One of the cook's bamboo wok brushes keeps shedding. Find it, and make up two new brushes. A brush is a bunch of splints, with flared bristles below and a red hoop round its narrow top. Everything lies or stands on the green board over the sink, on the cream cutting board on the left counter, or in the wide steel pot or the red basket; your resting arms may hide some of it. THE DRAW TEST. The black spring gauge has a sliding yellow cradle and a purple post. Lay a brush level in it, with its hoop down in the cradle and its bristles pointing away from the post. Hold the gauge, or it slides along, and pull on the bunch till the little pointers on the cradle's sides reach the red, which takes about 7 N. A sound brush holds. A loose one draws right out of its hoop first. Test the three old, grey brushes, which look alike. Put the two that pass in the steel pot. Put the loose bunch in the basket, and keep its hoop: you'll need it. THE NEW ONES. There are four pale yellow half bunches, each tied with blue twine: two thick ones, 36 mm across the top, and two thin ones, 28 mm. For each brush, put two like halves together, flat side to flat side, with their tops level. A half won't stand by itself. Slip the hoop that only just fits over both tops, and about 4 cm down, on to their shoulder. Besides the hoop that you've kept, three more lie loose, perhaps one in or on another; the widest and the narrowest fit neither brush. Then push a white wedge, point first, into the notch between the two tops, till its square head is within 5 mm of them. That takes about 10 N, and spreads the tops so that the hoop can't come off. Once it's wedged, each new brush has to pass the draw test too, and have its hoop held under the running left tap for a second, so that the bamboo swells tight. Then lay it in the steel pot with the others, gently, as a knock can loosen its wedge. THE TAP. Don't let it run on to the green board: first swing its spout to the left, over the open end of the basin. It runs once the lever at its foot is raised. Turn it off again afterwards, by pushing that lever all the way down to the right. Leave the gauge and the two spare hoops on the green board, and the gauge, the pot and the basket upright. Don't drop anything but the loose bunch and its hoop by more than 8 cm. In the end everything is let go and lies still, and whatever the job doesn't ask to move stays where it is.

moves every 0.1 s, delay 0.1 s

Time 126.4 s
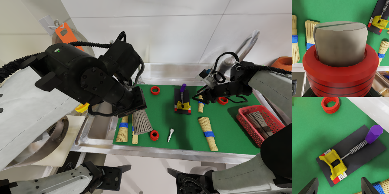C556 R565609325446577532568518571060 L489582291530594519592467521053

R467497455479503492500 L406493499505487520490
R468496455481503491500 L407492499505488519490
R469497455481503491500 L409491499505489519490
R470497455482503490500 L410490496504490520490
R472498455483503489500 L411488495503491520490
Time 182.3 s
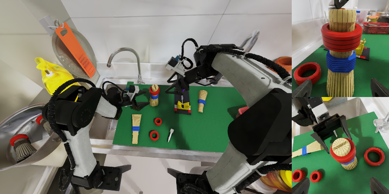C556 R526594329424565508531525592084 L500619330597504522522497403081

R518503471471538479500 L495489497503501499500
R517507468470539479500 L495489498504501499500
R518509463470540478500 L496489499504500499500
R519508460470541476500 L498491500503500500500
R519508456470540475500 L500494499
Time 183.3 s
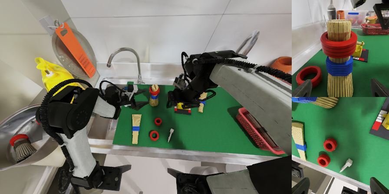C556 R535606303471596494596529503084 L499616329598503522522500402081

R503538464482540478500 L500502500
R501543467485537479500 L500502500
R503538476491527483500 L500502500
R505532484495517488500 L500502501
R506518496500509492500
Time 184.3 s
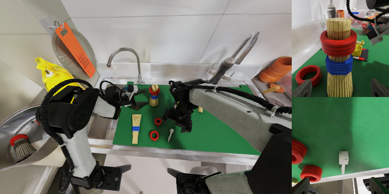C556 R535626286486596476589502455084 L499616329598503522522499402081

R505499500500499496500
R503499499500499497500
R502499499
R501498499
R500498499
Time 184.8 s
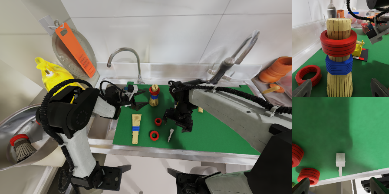C556 R536627286490597476589499455084 L499616329598503522522499402081

R500498499
R500498499
R500498499
R500498499
hold
hold
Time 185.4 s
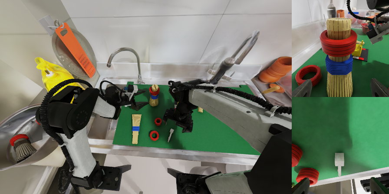C556 R536627286490597476589498455084 L499616329598503522522499402081

hold
hold
hold
hold
hold
R499506500500500501460
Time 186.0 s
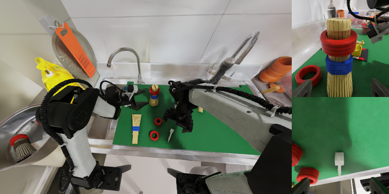C556 R536626286490597476589498455084 L499616329598503522522499402081

R499513500500500501460
R500519500500500501476
R500524500
R500523499
R500523500
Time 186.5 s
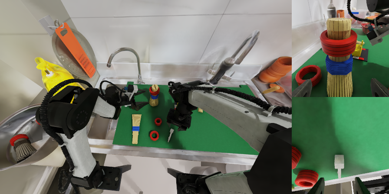C556 R536628285490597476589498455043 L499616329598503522522499402081

R500522501
R500522500
R500520499
R500520499
R500520499
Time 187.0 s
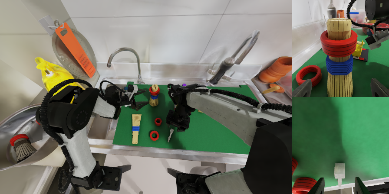C556 R536632286490597476589498455043 L499616329598503522522500402081

R500520498
R500517498
R500514498
R500512498
R500512497
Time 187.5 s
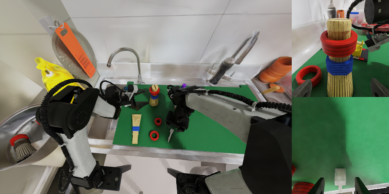C556 R536635286490597477589499455043 L499616329598503522522500402081

R500512497
R500510497
R499506500
R499502501
hold
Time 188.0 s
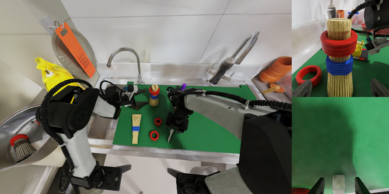C556 R536638285490597476589498455043 L499616329598503522522500402081

hold
hold
hold
R500500498499501501460
R500500498499501501460
R500500499499501500480
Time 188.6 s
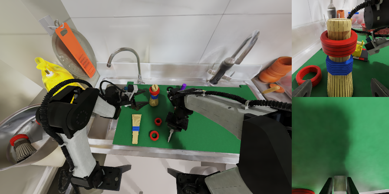C556 R536638286490597476589498455021 L499616329598503522522500402081

R500499500499500500486
R501499500499500500486
R501499500499500500486
hold
hold
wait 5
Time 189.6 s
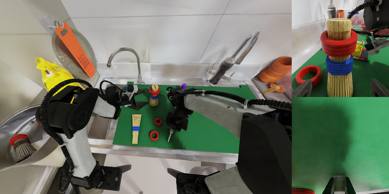C556 R536638285490596475589498455015 L499616329598503522522500402081

hold
R502484494498500499490
R505469490495500497490
R499455509510498497490
R493446529527495497490
R486436540543494497490
R480428546553494497490
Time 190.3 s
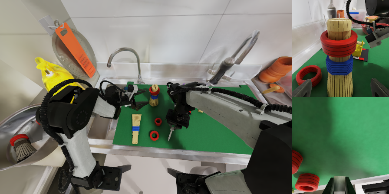C556 R535628287491598481591500458015 L499616329598503522522500402081

R479424552558496499490
R480422557559498500490
R484419561559498500490
R486415565560498499490
R488408568562497497490
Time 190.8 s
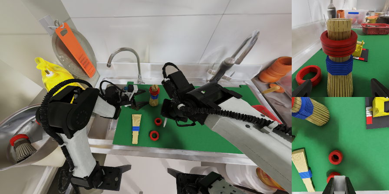C556 R527606298490594532595519474015 L499616329598503522522500402081

R490401569563496495490
R485400566562493495490
R481401562561491495490
R477412554557488495490
R475419547554487496490
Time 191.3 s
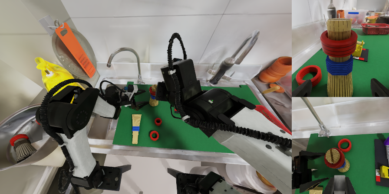C556 R520582321486558580598520502015 L499616329598503522522500402081

R478432538548489495490
R481442532544491495490
R490470520531494496490
R497493510520497497490
R500491504515499501490
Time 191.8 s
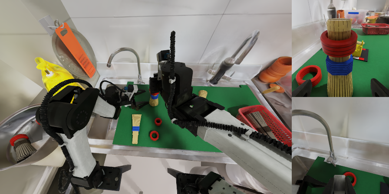C556 R512576332478530593597504522015 L499616329598503522522500402081

R500480504514501503490
R500468504515501506490
R501465504515501507490
R502467504513502507490
R501469503513501506490
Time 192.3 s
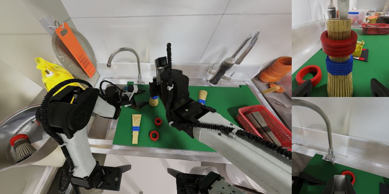C556 R512580333477530593597500524015 L499616329598503522522500402081

R501471502512501506490
R501473502511501505490
R502475501509501505490
R501477501508501505490
R502482500506501504490
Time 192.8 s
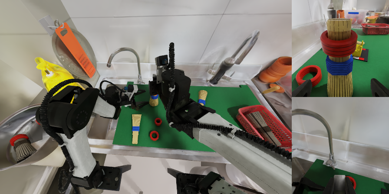C556 R512577333476524594597501524015 L499616329598503522522500402081

R502488500504501502490
R502496500
hold
R501503500
R501503500
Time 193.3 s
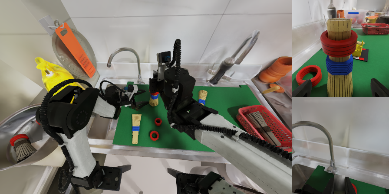C556 R512572333476517596597503524015 L499616329598503522522500402081

R501503500
R500503500
R500503500
R500503500
R500503500
R500503500
R500503500
R500503500
R500503500
R500508500498500499490
R500512500497500498490
R500515500496500498490
R500516500496500498490
